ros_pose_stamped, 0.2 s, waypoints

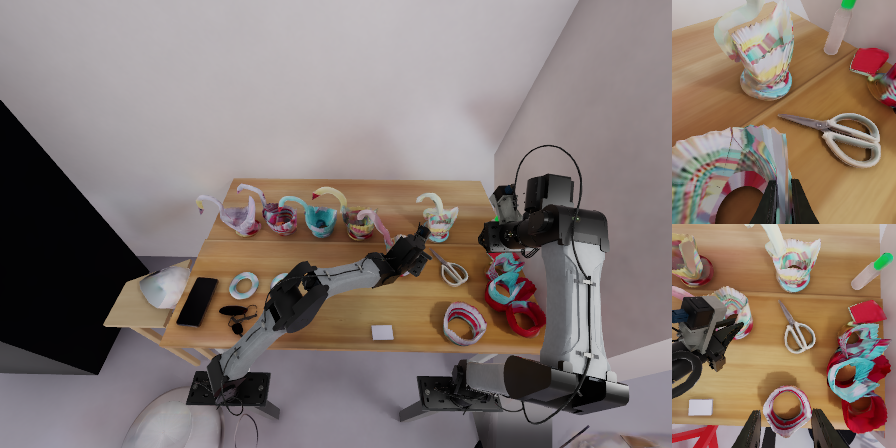R 283 -347 332, 51 2 -86, 4 -100 0, 36. L 382 -241 115, 61 -60 -52, -67 -74 7, 12. Camera -120 24 881, 63 1 -78, 2 -100 1
right_pose: {position: {x: 0.2834, y: -0.3475, z: 0.3321}, orientation: {x: -0.964, y: -0.020, z: -0.264, w: 0.005}}
right_gripper: {position: 0.0361}
left_pose: {position: {x: 0.3815, y: -0.2406, z: 0.1153}, orientation: {x: 0.820, y: -0.297, z: 0.444, w: 0.205}}
left_gripper: {position: 0.0117}

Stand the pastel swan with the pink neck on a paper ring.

right_pose: {position: {x: 0.2837, y: -0.3475, z: 0.3320}, orientation: {x: -0.964, y: -0.020, z: -0.264, w: 0.005}}
right_gripper: {position: 0.0370}
left_pose: {position: {x: 0.3813, y: -0.2372, z: 0.1341}, orientation: {x: 0.815, y: -0.293, z: 0.454, w: 0.210}}
left_gripper: {position: 0.0098}
